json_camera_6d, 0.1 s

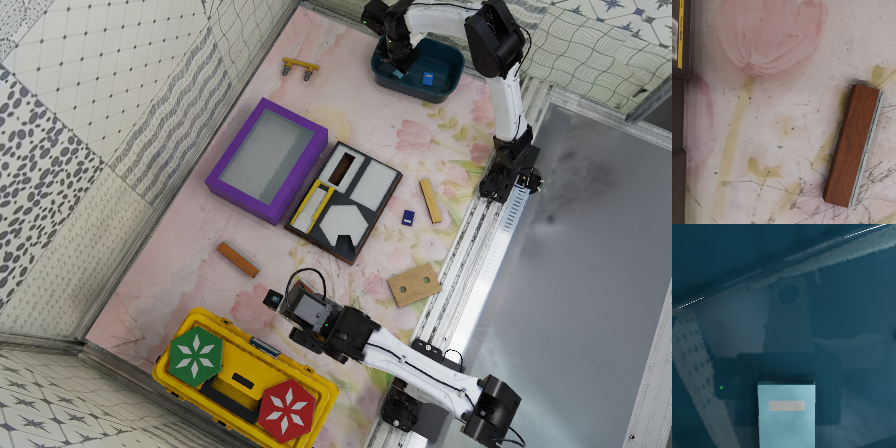R 178 -442 1347, 16 11 98, 75 63 -19, 43. L -65 200 1011, -37 10 92, 44 -85 27, 46. Camera 1189, 0 -31 -95
{"right": {"position": [0.178, -0.442, 1.347], "rotation": [0.643, -0.765, -0.020, 0.749, 0.634, -0.192], "gripper": 0.043}, "left": {"position": [-0.065, 0.200, 1.011], "rotation": [-0.817, -0.511, -0.267, 0.444, -0.853, 0.273], "gripper": 0.046}}

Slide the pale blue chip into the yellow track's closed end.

{"right": {"position": [0.178, -0.435, 1.371], "rotation": [0.641, -0.768, -0.018, 0.750, 0.631, -0.200], "gripper": 0.042}, "left": {"position": [-0.065, 0.200, 1.011], "rotation": [-0.818, -0.511, -0.266, 0.444, -0.853, 0.273], "gripper": 0.046}}
